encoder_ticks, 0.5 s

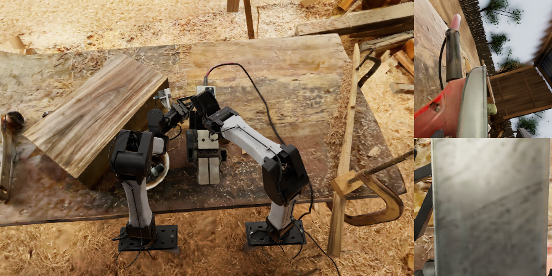R joints 35 104 84 -37 12 31, 403 4 142, 55 13 -82, 3 -99 -13, 94. L joints -8 120 52 71 40 -77, 483 53 155, 66 -75 5, -23 -14 96, 56. Camera -105 10 971, 46 -1 -89, -4 -100 -1
2442,3233,3007,1622,2188,2403,94,1957,3412,2645,2857,2509,1170,56

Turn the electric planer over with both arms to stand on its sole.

2435,3259,3003,1655,2184,2397,95,1941,3427,2679,2817,2487,1170,55
